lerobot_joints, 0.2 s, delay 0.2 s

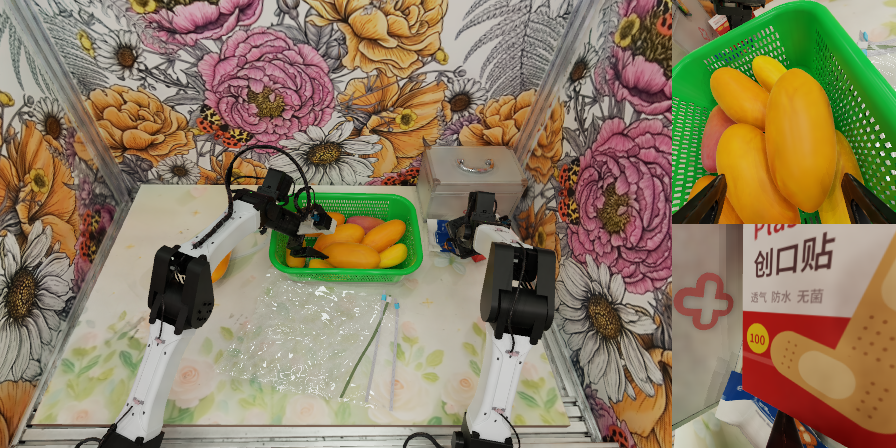R joints -10 125 87 -15 -4 61, 540 -397 38, 61 -6 -79, -75 -34 -56, 0. L joints -23 146 132 -48 49 78, 480 -40 104, -1 -82 -58, -91 24 -34, 84. Camera -136 -47 878, 65 -2 -76, -1 -100 1
{"right_j1.pos": -10.1, "right_j2.pos": 125.1, "right_j3.pos": 87.0, "right_j4.pos": -14.9, "right_j5.pos": -3.5, "right_j6.pos": 61.4, "right_grip.pos": 0, "left_j1.pos": -22.9, "left_j2.pos": 145.9, "left_j3.pos": 132.3, "left_j4.pos": -48.4, "left_j5.pos": 48.9, "left_j6.pos": 78.1, "left_grip.pos": 88}

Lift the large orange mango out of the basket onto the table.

{"right_j1.pos": -10.1, "right_j2.pos": 125.1, "right_j3.pos": 87.0, "right_j4.pos": -14.9, "right_j5.pos": -3.5, "right_j6.pos": 61.4, "right_grip.pos": 0, "left_j1.pos": -23.0, "left_j2.pos": 146.8, "left_j3.pos": 132.7, "left_j4.pos": -50.2, "left_j5.pos": 51.4, "left_j6.pos": 79.0, "left_grip.pos": 88}
